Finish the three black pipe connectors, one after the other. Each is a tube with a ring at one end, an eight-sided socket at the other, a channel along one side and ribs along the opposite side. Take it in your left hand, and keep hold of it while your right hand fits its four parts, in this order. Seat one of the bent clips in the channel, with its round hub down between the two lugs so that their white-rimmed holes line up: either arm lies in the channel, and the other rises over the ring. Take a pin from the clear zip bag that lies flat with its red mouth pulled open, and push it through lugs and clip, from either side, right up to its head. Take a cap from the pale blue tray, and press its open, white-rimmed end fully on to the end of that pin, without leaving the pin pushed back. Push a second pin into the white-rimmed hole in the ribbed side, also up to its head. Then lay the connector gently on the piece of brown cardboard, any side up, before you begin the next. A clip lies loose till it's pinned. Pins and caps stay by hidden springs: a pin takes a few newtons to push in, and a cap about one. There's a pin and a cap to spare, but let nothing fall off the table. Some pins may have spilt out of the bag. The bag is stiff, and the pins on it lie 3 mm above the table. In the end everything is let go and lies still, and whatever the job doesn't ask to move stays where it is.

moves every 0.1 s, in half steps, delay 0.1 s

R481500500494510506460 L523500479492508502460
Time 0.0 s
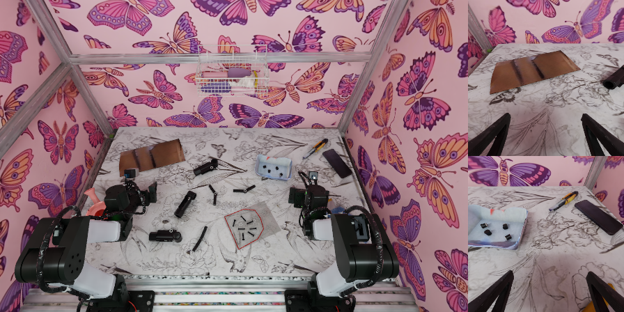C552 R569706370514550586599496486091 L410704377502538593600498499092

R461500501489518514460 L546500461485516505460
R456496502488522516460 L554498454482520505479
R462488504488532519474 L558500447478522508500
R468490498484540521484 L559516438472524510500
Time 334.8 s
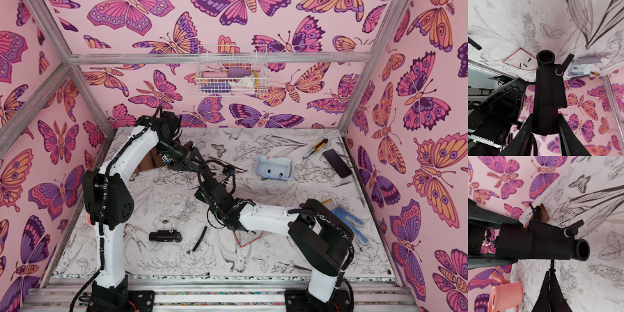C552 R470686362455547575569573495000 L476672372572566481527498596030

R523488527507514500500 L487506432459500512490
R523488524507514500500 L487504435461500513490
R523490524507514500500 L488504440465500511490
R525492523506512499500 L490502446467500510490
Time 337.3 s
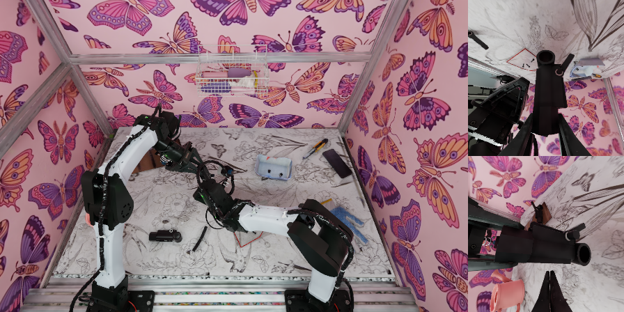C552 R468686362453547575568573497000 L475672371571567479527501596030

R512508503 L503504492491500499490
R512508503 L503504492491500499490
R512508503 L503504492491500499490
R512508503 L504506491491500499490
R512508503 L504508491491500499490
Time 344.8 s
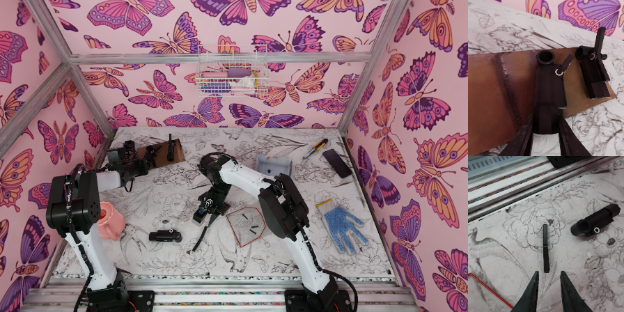C552 R472703337463580453415491552026 L403716408512565575597477505030

R493500481489496498500 L490512515508498505490
R497496479489496498500 L490512515508498505490
R499490476489496498500 L490512515507498504490
R501490477489496498500 L490512515507498504490
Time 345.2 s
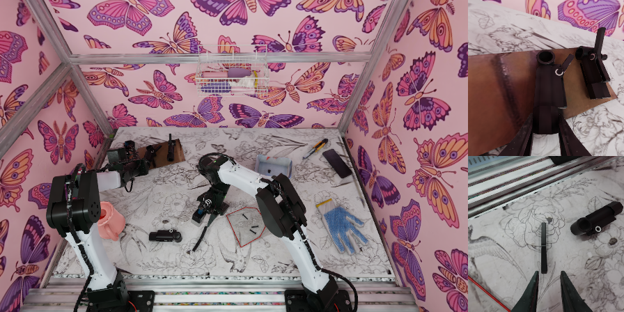C552 R471705338463580453414491551026 L403716408512564576597477504030

R500490478488496500500 L490512515507498504490
R500490478488496500500 L490512515507498504490
R501490477488496500500 L490512515507498504490
R501490477488498500500 L489512514507498504490
R501490477488498500500 L491510511505498503490
R501490477488498500500 L491508506
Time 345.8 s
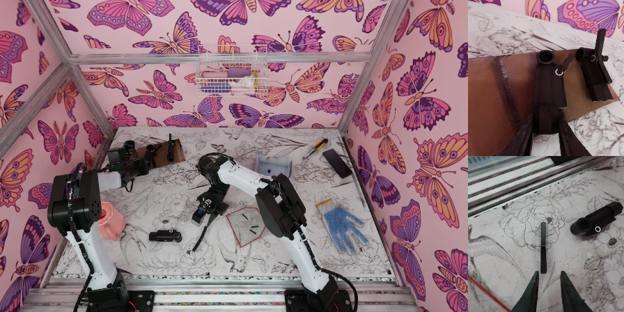C552 R471705338463580453414490550026 L403717409512563577597477503030

R501490477488498500500 L492508505
R501490477488498500500 L492508505
R501490477488498500500 L493508503
R501490477488498500500 L493506503
R499490480488498500500 L493506503
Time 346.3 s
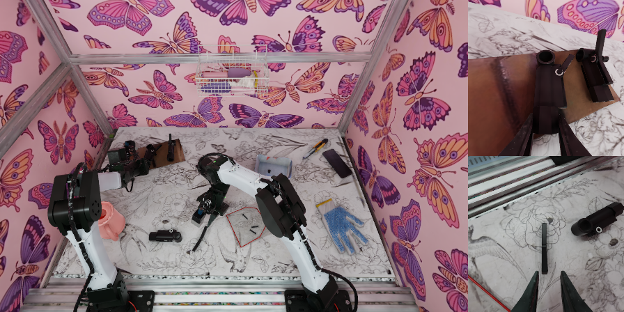C552 R471705337464580452414492550026 L402717410512562577597477503030

R497492486493498500500 L492506502
R497494493 L493506503
R497496498 L493506503
L493506503
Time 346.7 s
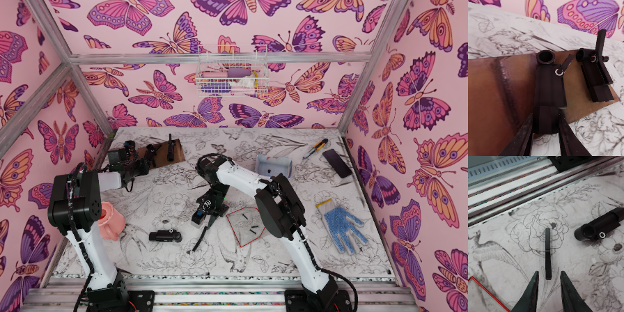C552 R471704335465579449413494550026 L402717410512562577597477503030

L493506503
R497498501 L493506503
R497498501 L492506502
L492506502
